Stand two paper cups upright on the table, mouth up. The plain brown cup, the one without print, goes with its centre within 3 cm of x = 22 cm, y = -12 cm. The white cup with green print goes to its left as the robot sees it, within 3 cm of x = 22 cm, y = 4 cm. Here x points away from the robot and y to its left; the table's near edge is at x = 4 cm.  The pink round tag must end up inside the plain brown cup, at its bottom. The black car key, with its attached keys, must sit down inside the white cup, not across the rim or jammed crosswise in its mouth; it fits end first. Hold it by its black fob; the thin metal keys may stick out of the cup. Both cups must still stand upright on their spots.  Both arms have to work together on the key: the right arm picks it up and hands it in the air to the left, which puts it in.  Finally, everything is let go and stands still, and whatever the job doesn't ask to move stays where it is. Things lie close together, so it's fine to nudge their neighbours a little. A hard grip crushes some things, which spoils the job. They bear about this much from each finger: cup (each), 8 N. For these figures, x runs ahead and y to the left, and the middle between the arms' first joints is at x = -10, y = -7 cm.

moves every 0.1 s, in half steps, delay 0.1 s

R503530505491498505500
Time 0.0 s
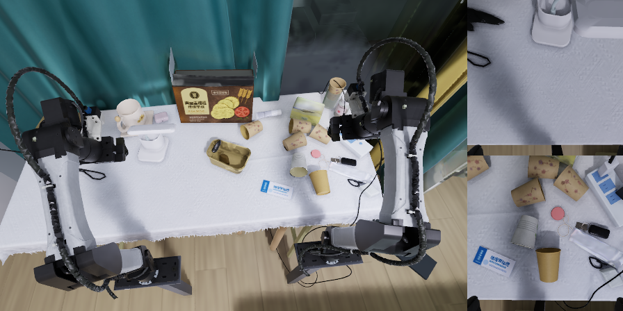C558 R581649364495587548600501509093 L410651348497588547600499510094

R507560509485494508500
R507564509482494509500
R504570513478490513500
R503570517477486517500
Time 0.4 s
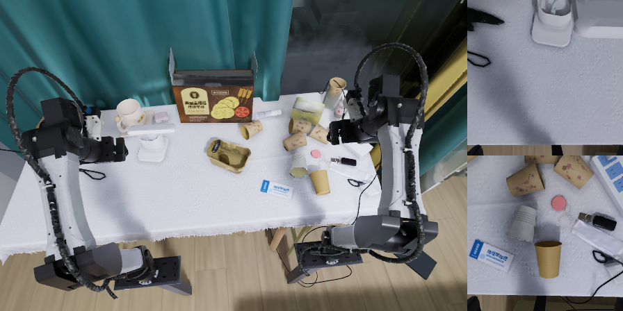C558 R582657364493591540600504509093 L410651348497588547600499510094

R502562512479488515500
R500570512475486518493
R496572510473484520493
R497554506479486517495
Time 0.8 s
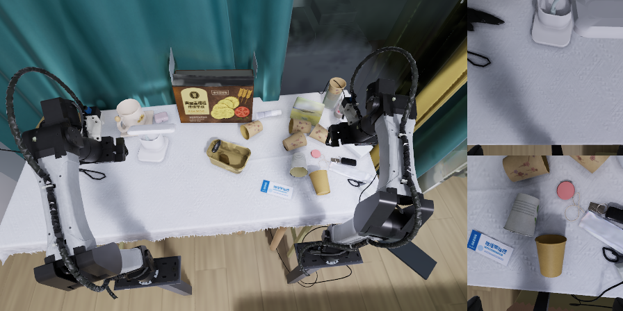C558 R584669367485595526598512512087 L410651348497588547600499510094

R495562503475486518500
R496564501472484522500
R498580502464484525500
R500590502459484526500
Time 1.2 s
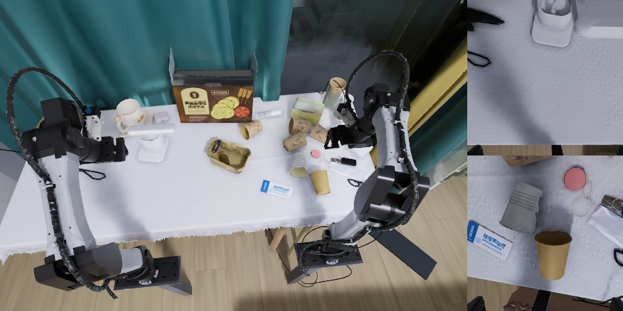C558 R586681370477596512596522515086 L410651348497588547600499510094

R494558497471486520500
R493546495477488521500
R493538493479488519500
R497544495477490519500
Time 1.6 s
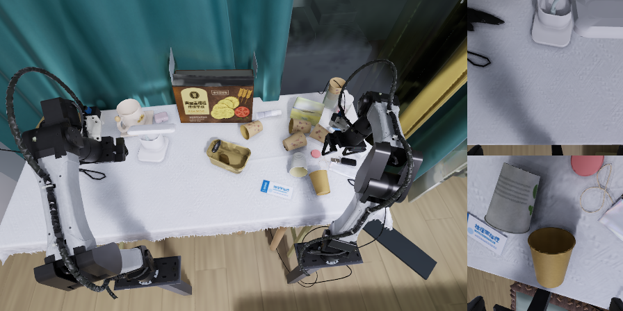C558 R587693371469595497594531517086 L410651348497588547600499510094

R495534493479492517500
R493524493483494516500
R491514493488496512500
R491514493490496513500
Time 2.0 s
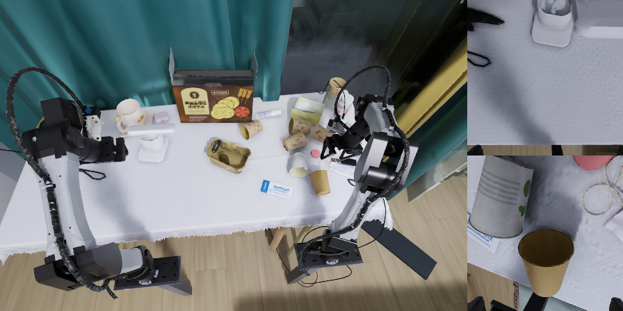C558 R587700372466593488592536517086 L410651348497588547600499510094

R491516491488498512500
R491516491490498513500
R493514493490498511500
R493514493490498511500
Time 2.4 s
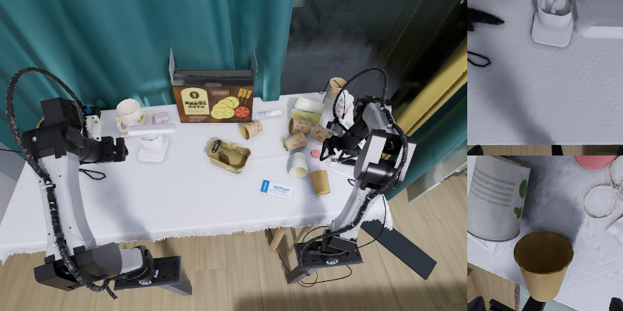C558 R588703372465592485591537517086 L410651348497588547600499510094

R491514491490498511500
R491514491490498511500
R491506491492500511500
R492502489492500511500
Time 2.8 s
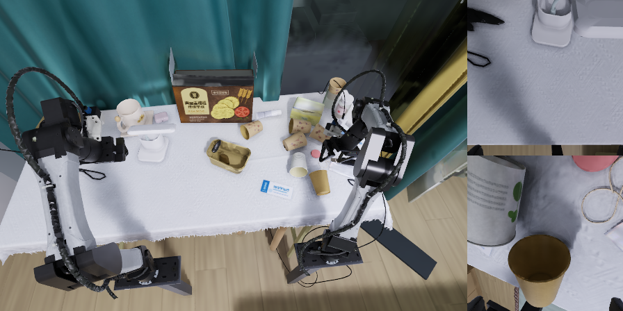C558 R588705372464592484591538517086 L410651348497588547600499510094

R490500488493500509500
R490498486493500509500
R490498486491500509500
R488498486491500509500
R490498486491500509500
R492496489493500507500
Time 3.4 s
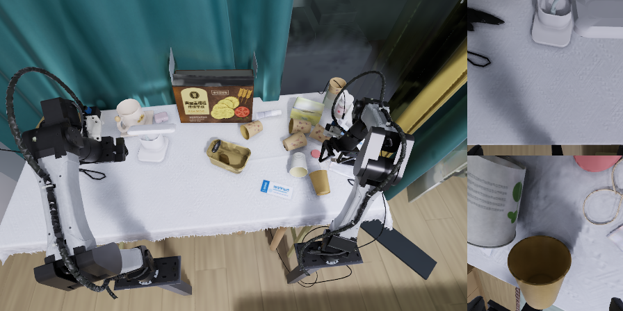C558 R587706372462591482590541517086 L410651348497588547600499510094

R495494493
R498494498
R500496500
hold
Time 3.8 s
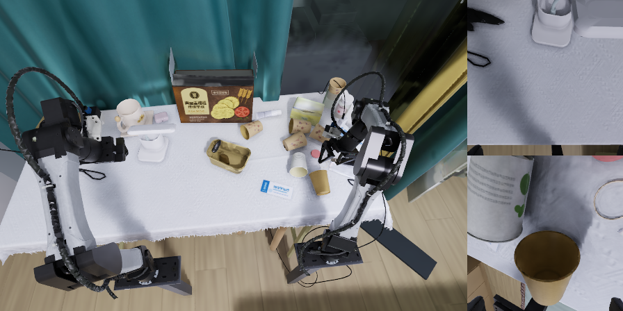C558 R586705370460589480589543516086 L410651348497588547600499510094

hold
hold
R491528503505500497500
R484550501507500497500
R482556501507500497500
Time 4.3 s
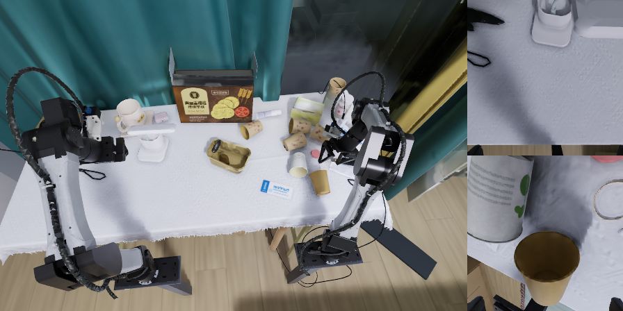C558 R586708370460589480589543516086 L410651348497588547600499510094

R478552499507500497500
R477542503509500497500
R476538498505502497500
R480530499505502497500
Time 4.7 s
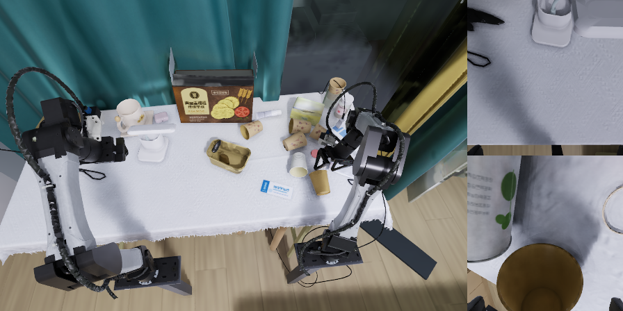C558 R584715368460589479588544516086 L410651348497588547600499510094

R484522501505502497500
R486516500
R486514498
R486514496
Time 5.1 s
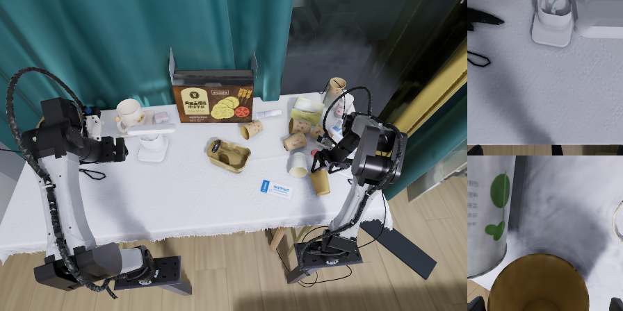C558 R582719367460589479589543517086 L410651348497588547600499510094

R485514496
R485514496502502498500
R484510498
R488506498
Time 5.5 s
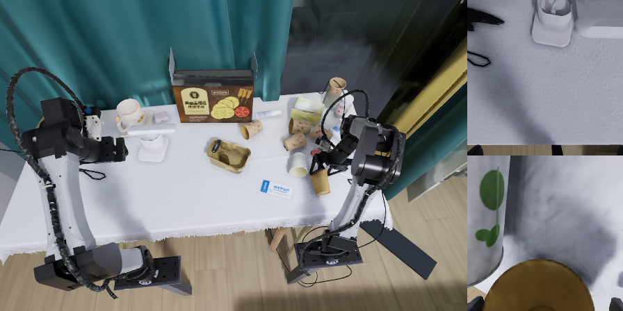C558 R581721366460589479589543516086 L410651348497588547600499510094

R490504498
R490502498
R490500498
R490500498
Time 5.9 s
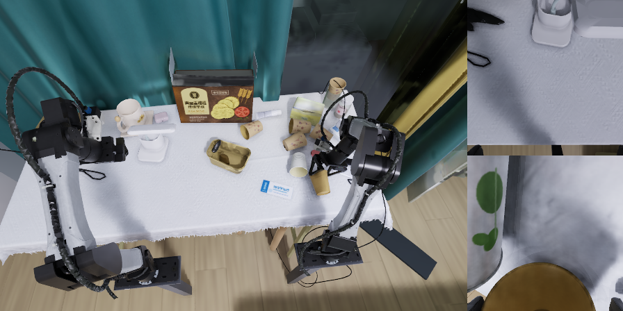C558 R581721366460589479589543516086 L410651348497588547600499510094

R492500499
R494498501502500498481
R497494504502500498481
R499494504502500498490
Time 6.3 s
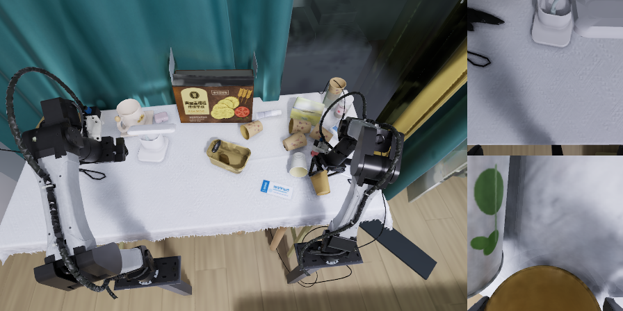C558 R580722366460589479589543516074 L410651348497588547600499510094

R500496502
R502498502
hold
hold
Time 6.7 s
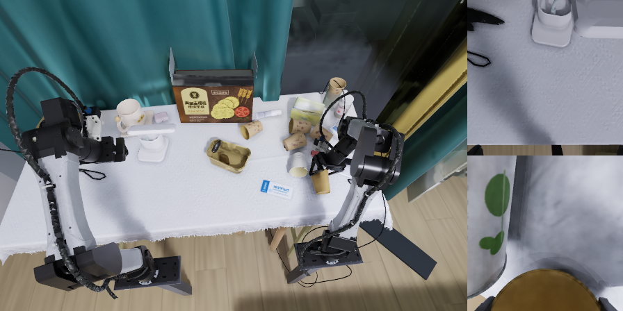C558 R580721366461590480589543516070 L410651348497588547600499510094

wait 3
R495462493502500500500
R492424489
R468402473519506497500
R448398459533510495500
R429424448541516496500
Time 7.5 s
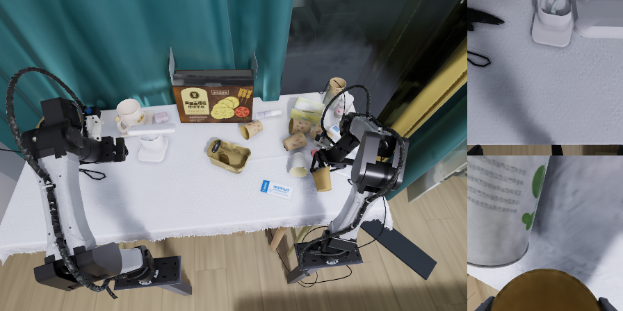C558 R576709363463592489590538520069 L410651348497588547600499510094

R426450458543518497500
R451484488531518499500
R453492503533520499500
R448494510537522498500
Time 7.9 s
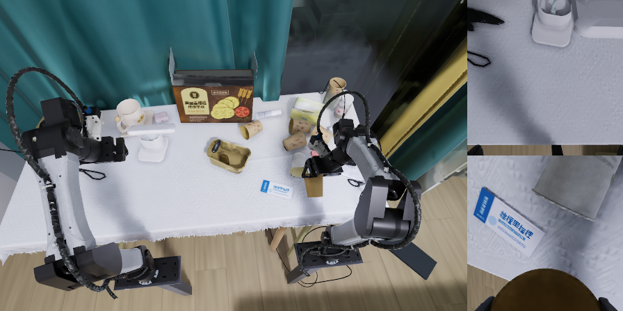C558 R566701356465593509592532522069 L410651348497588547600499510094

R433490504545522495500
R434482510554524494500
R442484523556530493500
R444488532556534493500
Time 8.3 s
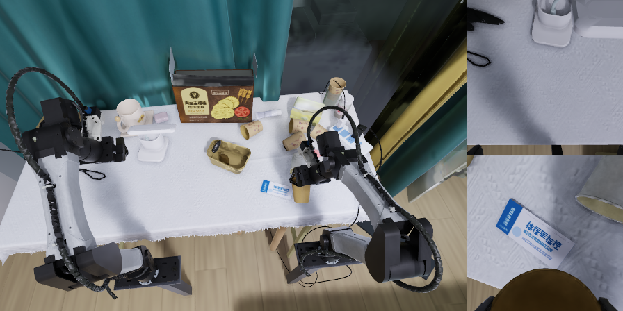C558 R553700350467590530593525526069 L410651348497588547600499510094

R445488540558538493500
R446484546561540495500
R447480552565544498500
R449472557569544499500
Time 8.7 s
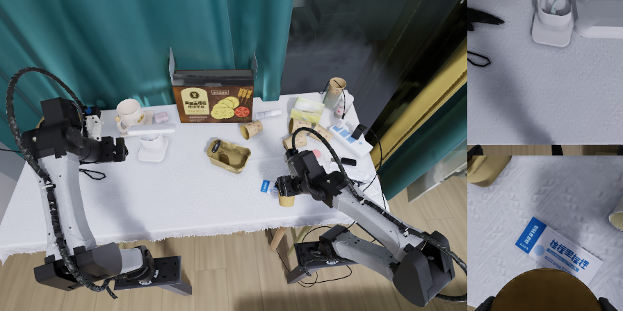C558 R540701348474582551595514527069 L410651348497588547600499510094

R446468560571544501500
R444468562572544503500
R439468563572544505500
R435464563574542508500
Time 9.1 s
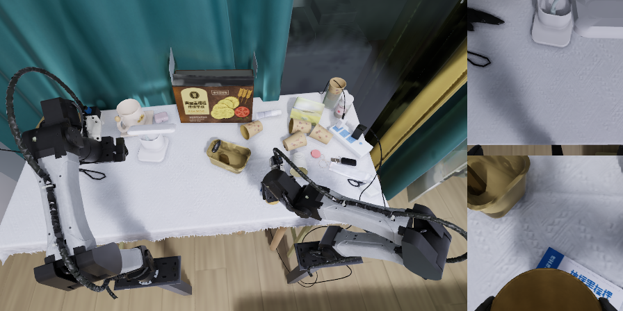C558 R529702351483567572598501521069 L410651348497588547600499510094

R433462566573540510500
R435458565569536513500
R442450560562532518500
R449448553553526523500
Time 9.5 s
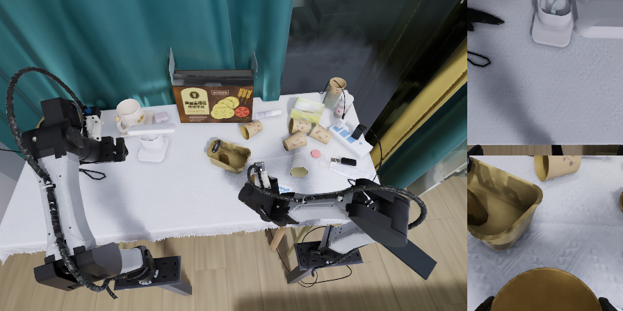C558 R519706357494548588599492511069 L410651348497588547600499510094

R461456544546522519500
R470468538536518516500
R475476530531516511500
R482472524525514510500
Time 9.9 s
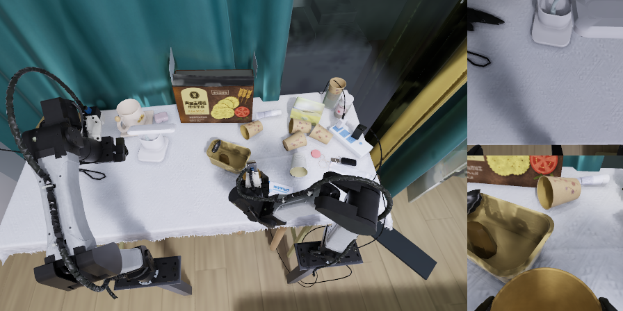C558 R513705362497535594600495505069 L410651348497588547600499510094

R489478519521512509500
R496484514517510509500
R498494510513510508500
R501500508511508506500
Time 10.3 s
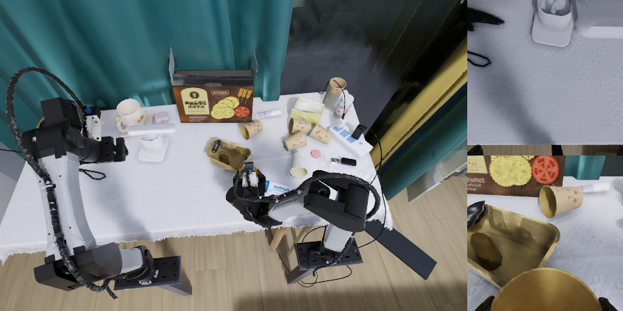C558 R511705363497531595600497504069 L410651348497588547600499510094

R503504509512508504500
R505502507510508504500
R507498505510508504500
R509494506510508504500
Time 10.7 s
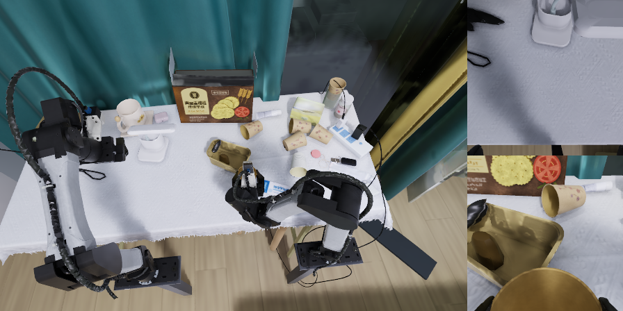C558 R510706363497530595600498504069 L410651348497588547600499510094

R509494506510508504500
R512496504508508501500
R514498504508508499500
R512498502506508499500
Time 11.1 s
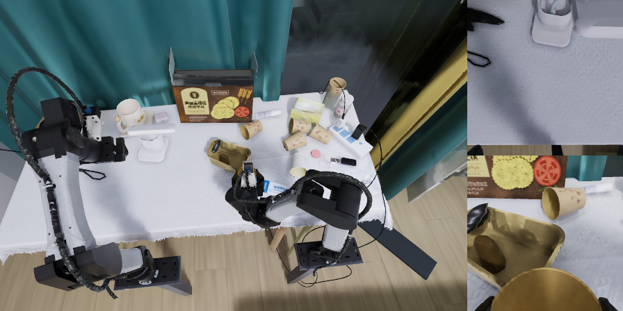C558 R510706364497529596600499503069 L410651348497588547600499510094

R510498502504506499500
R504496503
hold
hold
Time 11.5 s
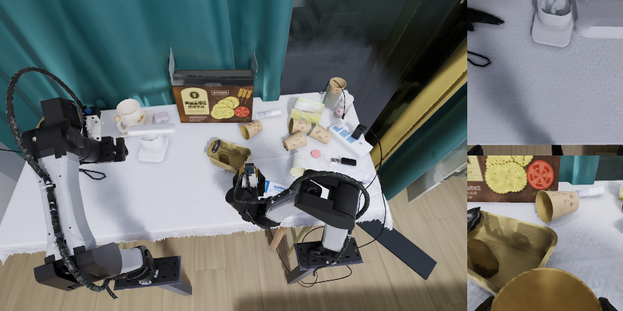C558 R512705364501526596600499500069 L410651348497588547600499510094

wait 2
R500506500
R500514500
R500516500
R500516502
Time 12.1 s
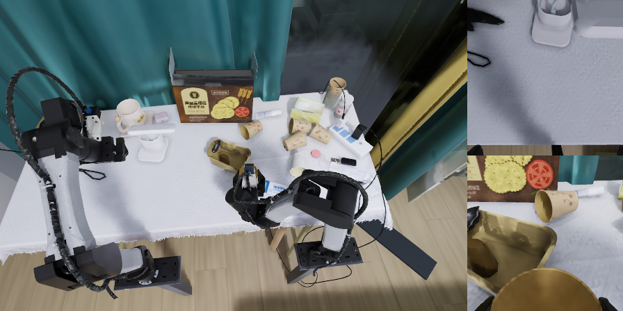C558 R512707364501526596600498500069 L410651348497588547600499510094

R497510504
R495508505
R493504509
R490500511
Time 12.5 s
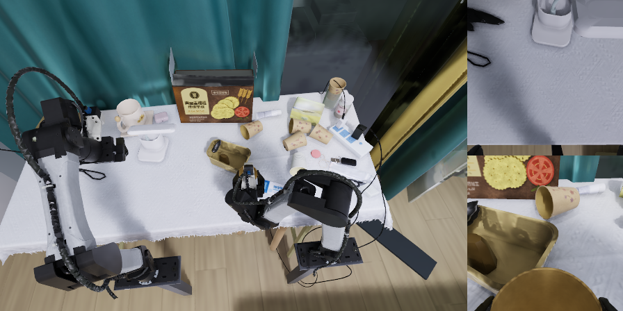C558 R511709364501526596600497500069 L410651348497588547600499510094

R488496512
R484494514
R486494512
R488494510
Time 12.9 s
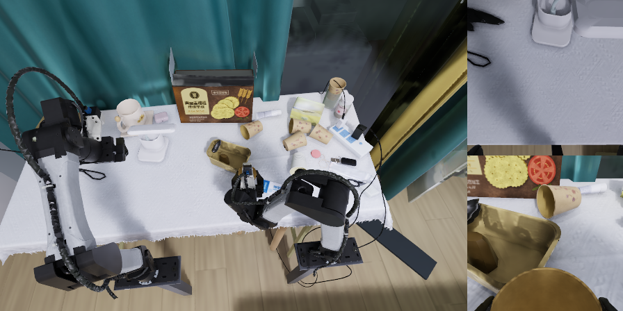C558 R510709365501526597600497500069 L410651348497588547600499510094

R493494509
R493496509
R493496509
R493496509
R493496507
R493498503
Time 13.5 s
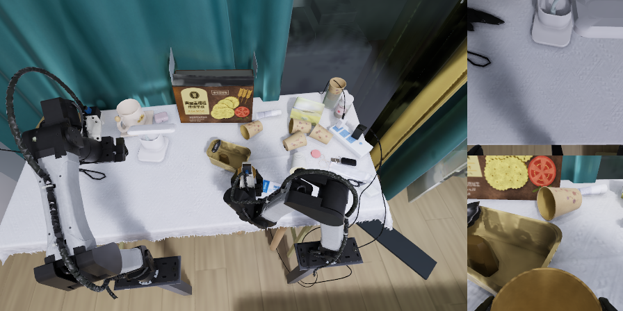C558 R510708366501526597600498499069 L410651348497588547600499510094

R494500501
R496500501
hold
hold
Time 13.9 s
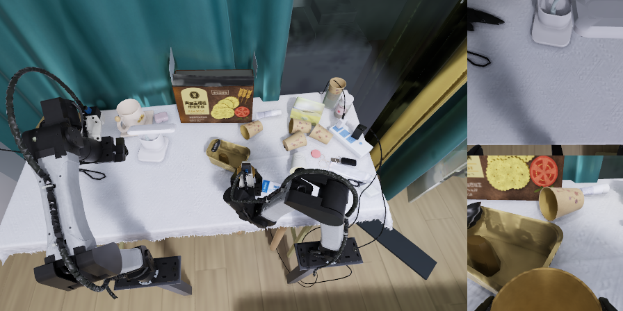C558 R509708366500526596600498500069 L410651348497588547600499510094

hold
hold
R500502500
R500506500
R500506500
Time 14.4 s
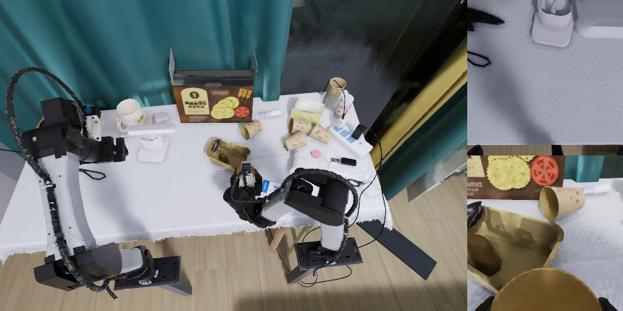C558 R509708366500526596600499500069 L410651348497588547600499510094

R502506500
hold
hold
R502502498500500498518
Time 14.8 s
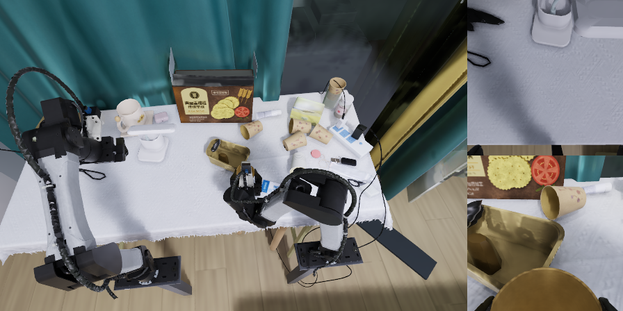C558 R509709366500526596600499501069 L410651348497588547600499510094

R502502498500500498518
R502502498500500498511
R504502499
R504502499
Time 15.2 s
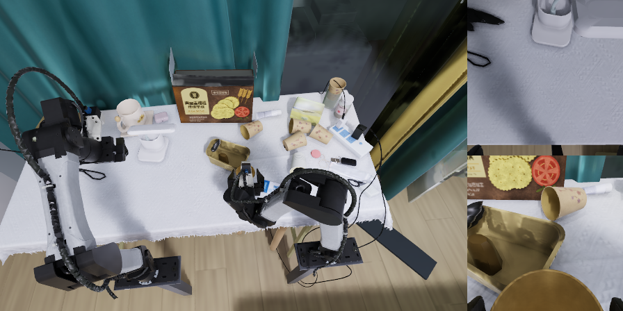C558 R509709366500526597600499501087 L410651348497588547600499510094

R504504499
R511474483496502499500
R515446466
R542438480486504502500
R563442500479508505500
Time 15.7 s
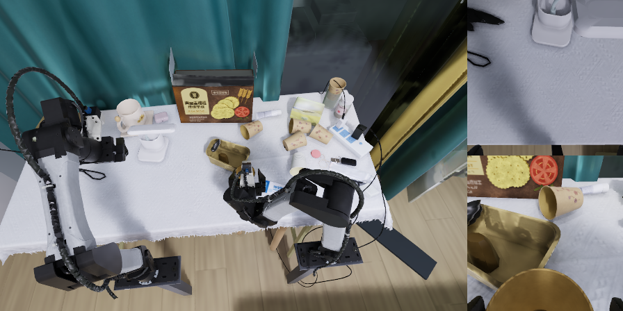C558 R510703364499528596600499501087 L410651348497588547600499510094

R578470516472508500500
R588496520462508498500
R585504513458504499500
R564506504462502500500
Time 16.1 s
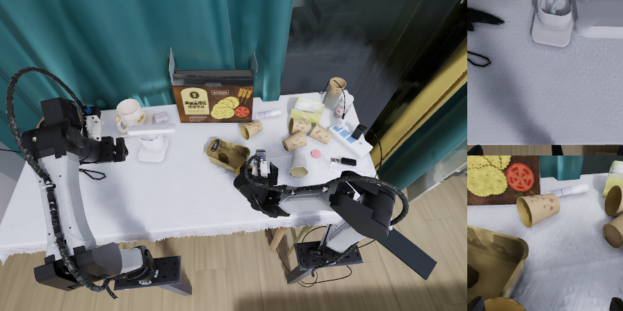C558 R524698368506541591600500494087 L410651348497588547600499510094

R563506498459502504500
R566506494457502505500
R558504493463502504500
R559502483463502506500
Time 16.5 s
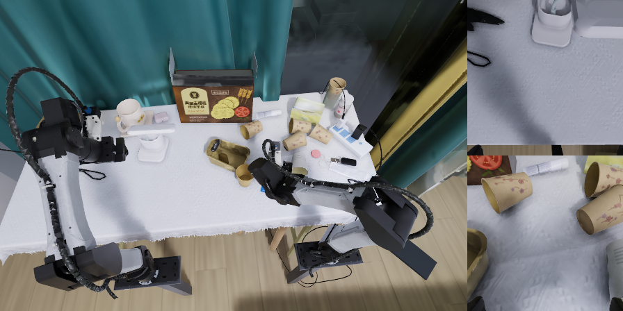C558 R537699370509557582599499489087 L410651348497588547600499510094

R562506477459502506500
R556504478465502507500
R559504473467500505500
R552508466467498505500
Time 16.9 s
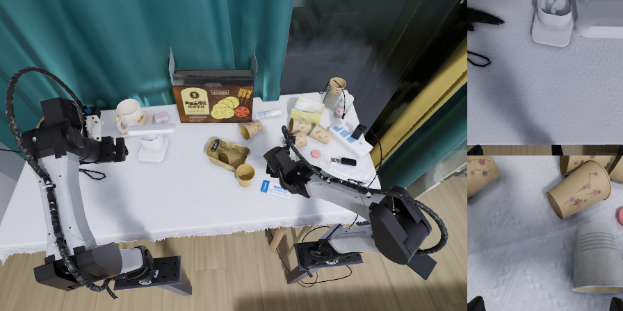C558 R547700369511570571599500485087 L410651348497588547600499510094

R554508466467498505500
R539504470475498504500
R524506473481496503500
R518506478485494504500
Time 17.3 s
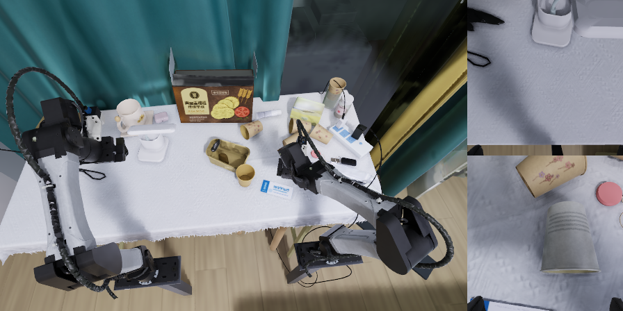C558 R555703365511579560599499483087 L410651348497588547600499510094

R519508483489496504500
R519508483491498503500
R515510482491498503500
R513512480492498501500
